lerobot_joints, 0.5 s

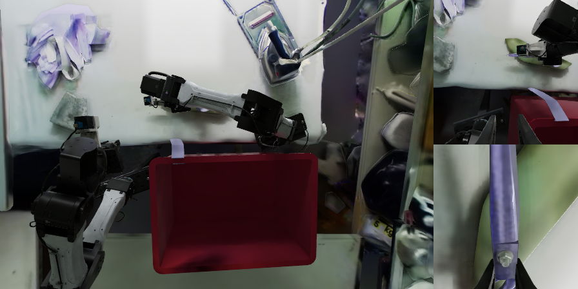R joints 53 121 91 -62 0 -25, 234 5 47, -2 -2 -100, 98 -22 -1, 22. L joints -33 62 89 -93 0 -21, 159 209 309, 35 -22 -91, -23 -96 15, 26. Camera 149 -20 1017, -12 -4 -99, -34 -94 8
{"right_j1.pos": 53.4, "right_j2.pos": 121.1, "right_j3.pos": 91.1, "right_j4.pos": -61.7, "right_j5.pos": 0.0, "right_j6.pos": -24.5, "right_grip.pos": 24, "left_j1.pos": -32.5, "left_j2.pos": 61.9, "left_j3.pos": 88.8, "left_j4.pos": -92.6, "left_j5.pos": 0.1, "left_j6.pos": -20.8, "left_grip.pos": 28}

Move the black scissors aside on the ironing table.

{"right_j1.pos": 42.0, "right_j2.pos": 125.2, "right_j3.pos": 105.6, "right_j4.pos": -71.2, "right_j5.pos": 0.6, "right_j6.pos": -34.6, "right_grip.pos": 0, "left_j1.pos": -32.5, "left_j2.pos": 61.9, "left_j3.pos": 88.8, "left_j4.pos": -92.6, "left_j5.pos": 0.1, "left_j6.pos": -20.8, "left_grip.pos": 28}
